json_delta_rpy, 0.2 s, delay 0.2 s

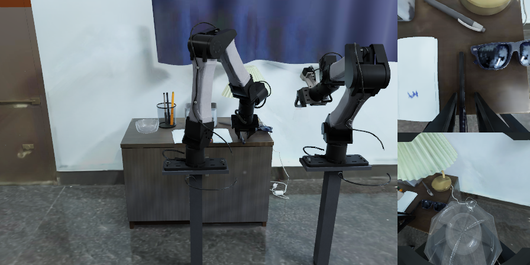R 285 -207 313, 78 21 -59, 26 -97 -1, 60. L 270 29 189, 47 -3 -88, -5 -100 1, 32. Camera -1026 257 691, 94 -4 -35, -4 -100 -1

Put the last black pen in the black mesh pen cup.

{"right": {"grip": 0.53}, "left": {"position": {"x": 1.3, "y": 0.0, "z": 1.6}, "grip": 0.00}}
